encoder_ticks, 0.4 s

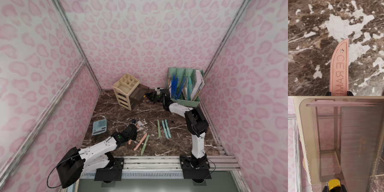R joints 26 118 79 28 -34 83, 485 31 208, 49 86 -16, -8 -13 -99, 13. L joints -46 63 26 -18 -14 -22, 213 140 67, 55 -23 -80, -35 -94 3, 18. Camera -93 40 898, 63 2 -77, 0 -100 -2
2343,3396,2952,2364,1661,2996,13,1522,2764,2347,1839,1883,1795,18

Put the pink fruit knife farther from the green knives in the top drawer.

2332,3356,2909,2359,1629,2979,0,1594,2784,2542,1642,1922,1849,0
